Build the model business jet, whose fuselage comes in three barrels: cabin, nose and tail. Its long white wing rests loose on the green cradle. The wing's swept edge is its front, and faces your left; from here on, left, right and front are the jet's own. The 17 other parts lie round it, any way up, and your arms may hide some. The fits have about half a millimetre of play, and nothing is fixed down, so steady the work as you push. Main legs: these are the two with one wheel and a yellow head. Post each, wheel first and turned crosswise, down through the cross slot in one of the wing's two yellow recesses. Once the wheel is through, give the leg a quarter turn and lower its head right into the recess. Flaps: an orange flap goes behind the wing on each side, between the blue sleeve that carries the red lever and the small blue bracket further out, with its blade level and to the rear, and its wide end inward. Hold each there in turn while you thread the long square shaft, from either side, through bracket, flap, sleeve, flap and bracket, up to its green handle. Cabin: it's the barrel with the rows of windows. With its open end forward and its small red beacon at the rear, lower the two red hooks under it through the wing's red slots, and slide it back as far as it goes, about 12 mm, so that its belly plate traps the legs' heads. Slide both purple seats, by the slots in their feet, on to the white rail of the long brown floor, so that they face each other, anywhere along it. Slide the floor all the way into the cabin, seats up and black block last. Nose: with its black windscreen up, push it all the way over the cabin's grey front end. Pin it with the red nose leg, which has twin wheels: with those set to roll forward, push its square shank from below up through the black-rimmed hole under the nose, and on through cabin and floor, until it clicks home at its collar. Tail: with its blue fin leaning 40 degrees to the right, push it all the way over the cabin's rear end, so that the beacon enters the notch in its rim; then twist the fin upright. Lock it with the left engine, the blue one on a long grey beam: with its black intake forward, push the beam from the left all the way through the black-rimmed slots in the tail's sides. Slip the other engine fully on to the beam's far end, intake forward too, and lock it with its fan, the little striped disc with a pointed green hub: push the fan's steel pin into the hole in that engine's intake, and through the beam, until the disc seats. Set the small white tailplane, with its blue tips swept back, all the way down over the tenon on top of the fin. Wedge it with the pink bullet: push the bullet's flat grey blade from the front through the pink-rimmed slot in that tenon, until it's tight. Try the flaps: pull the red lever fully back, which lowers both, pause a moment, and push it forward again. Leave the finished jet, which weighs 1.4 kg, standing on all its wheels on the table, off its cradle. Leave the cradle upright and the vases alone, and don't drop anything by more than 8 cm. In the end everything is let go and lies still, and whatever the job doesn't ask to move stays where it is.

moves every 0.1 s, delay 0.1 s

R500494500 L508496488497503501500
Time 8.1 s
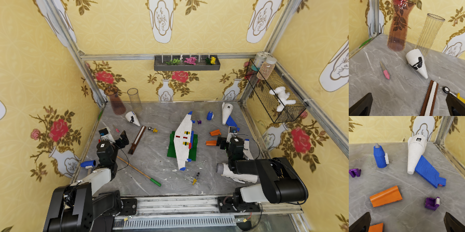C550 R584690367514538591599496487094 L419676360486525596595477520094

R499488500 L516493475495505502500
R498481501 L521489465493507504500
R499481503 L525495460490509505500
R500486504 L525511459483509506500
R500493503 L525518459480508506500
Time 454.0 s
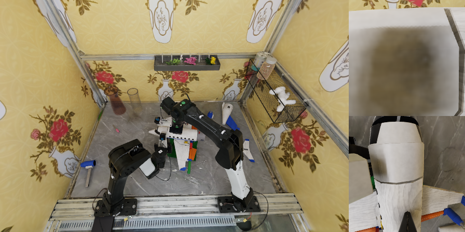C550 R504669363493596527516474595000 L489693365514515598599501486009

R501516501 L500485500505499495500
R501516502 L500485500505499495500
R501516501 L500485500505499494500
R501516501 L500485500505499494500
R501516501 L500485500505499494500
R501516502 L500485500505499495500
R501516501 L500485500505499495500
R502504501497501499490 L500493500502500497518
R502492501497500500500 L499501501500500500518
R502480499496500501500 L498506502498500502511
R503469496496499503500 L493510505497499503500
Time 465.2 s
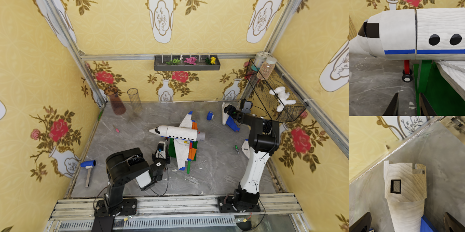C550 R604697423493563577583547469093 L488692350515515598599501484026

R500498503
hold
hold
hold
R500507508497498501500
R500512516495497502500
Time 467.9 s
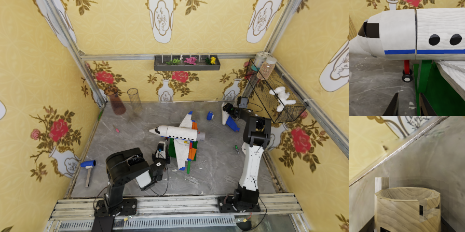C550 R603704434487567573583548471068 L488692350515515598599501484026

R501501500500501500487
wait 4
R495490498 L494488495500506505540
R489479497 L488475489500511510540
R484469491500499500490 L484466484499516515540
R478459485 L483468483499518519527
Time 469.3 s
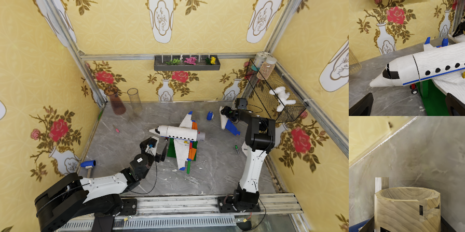C550 R595700418485574566586542473068 L481670343536516592590518461092

R497459475511489493490 L499511493494513519500
R495460464510488493490 L497500495496513517500
R496460475511490494490 L501496496498511512500
R495458477512489494490 L502497496497512513500
R494460474512487493490 L502502496496513514500
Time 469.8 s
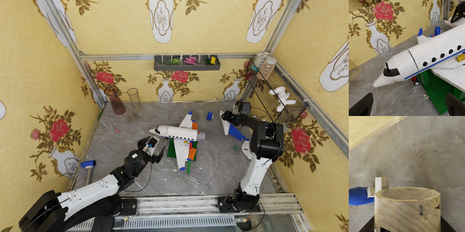C550 R594695407482573566591538484068 L479669342544526586581529450092

R492464463510486492490 L500497497497514515500
R494466473510489494490 L502496497499512511500
R493466473510488494490 L504497497499513511500
R491469469509486493490 L504499497498514512500
R489471459508484492490 L503495500498514513500
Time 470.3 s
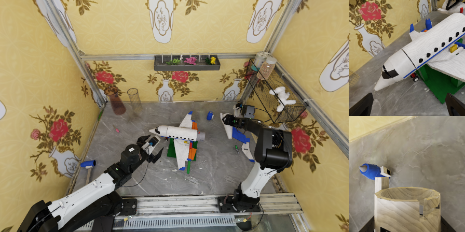C550 R591690394478572566595531498068 L478667342550535579570537439092

R491473469507487494490 L503494499499512510500
R490473469507486493490 L505496499499513511500
R489476465507485493490 L505500500498514512500
R487480458506484492490 L505499503499514513500
R485478455506482491490 L506499505499516513500
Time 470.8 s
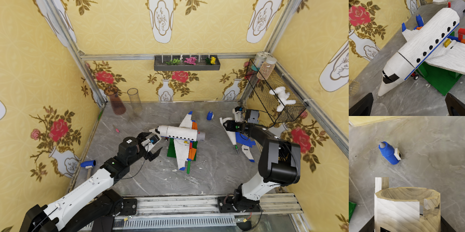C550 R588685380474572565597522513068 L478664343556542572557544430092

R484477456507480490490 L507501506499518515500
R485481462506482492490 L507502505498516513500
R483484460505480491490 L509503506498518514500
R481486458504478490490 L511505508498520515500
R483489465503482493490 L508506507498516512500
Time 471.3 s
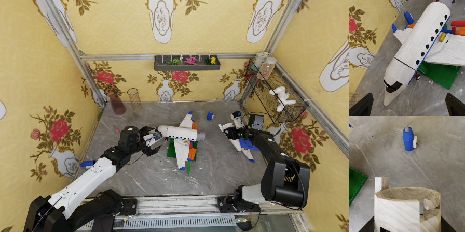C550 R584680367470572562593509535068 L480662347560552561536550421092

R482489465504481492490 L509509509498517513500
R480491465504479491490 L511510510498519514500
R478492463504476489490 L515511518498521516500
R476491464505474489490 L516514522498522517500
R474493469505473488490 L517519521498523518500
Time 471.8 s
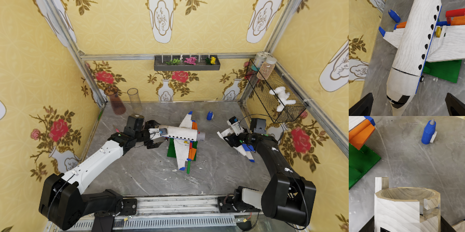C550 R580677356467575557584495555068 L485664355560564547510553416092

R474495471504473488490 L518522521497523518500
R475497476504473488490 L512519511497517513500
R478498480504474488490 L506514500497512508500
R480497488505475487490 L501510492497507504500
R481496493506476486490 L501506494497505502500
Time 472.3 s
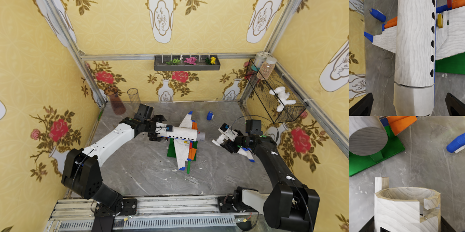C550 R571678348461579547560483578068 L489668361557574537488552415092

R486494499506480488490 L502504496498504500500
R491493502506485491490 L503503497498503500500
R494493503505489493490 L503503498498502499500
R494493503505491495490 L502503499
R493493504504491495490 L501503500
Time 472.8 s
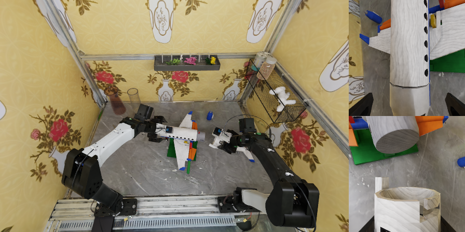C550 R567679348462582542541475588068 L489668360558574534485551415092

R494493504504491496490 L501502500
R493493505504491496490
R493493505505491496490
R492493506505491495490
R493492507505491495490
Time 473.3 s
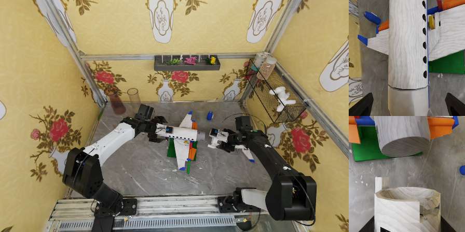C550 R565681350462584538531473591068 L489669360558574533485550415092

R493491509505491496490
R494492509505492496490
R491492507505493497490
R488492505505495498490
R487490506505496499490
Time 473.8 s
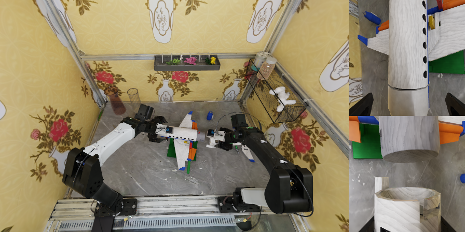C550 R562682352463586535521471593068 L489669360558574533485550415092

R489489507505497499490
R491489508505499500490
R492489508505499500490
R491489507504500501490
R491489507504500501490
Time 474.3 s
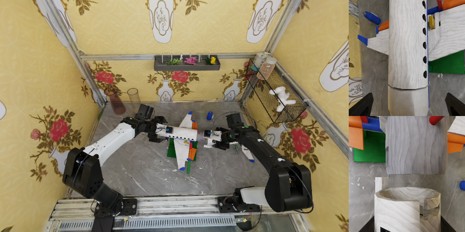C550 R558682353464586535516469594068 L489669360558574533485550415092

R493489506504500501490
R496488505504501501490
R498488505504501502490
R498488504504501502490
R498489504504501502490
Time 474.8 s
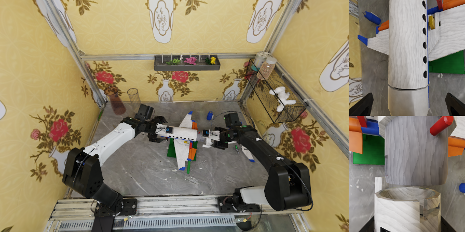C550 R557682353464587535516469594068 L489669360558574533485550415092

R497489504504501502490
R498489504504500502490
R498490503503500502490
R498492501
R498494499
R499497499
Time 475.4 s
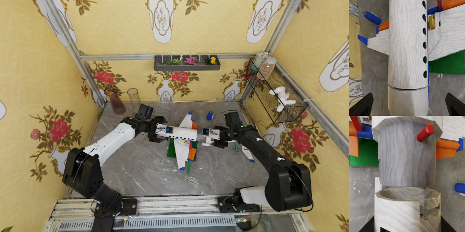C550 R557680354464585538517466593068 L489669360558574533485550415092

R499499499
hold
hold
hold
hold
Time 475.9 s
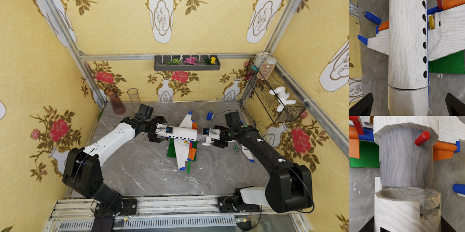C550 R556679354463585538517466592068 L489669360558574533485550415092

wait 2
R499501500 L507509504
R497501500 L512516507
R497501501 L513519509
R497501501 L514519509
R497501501 L511516508
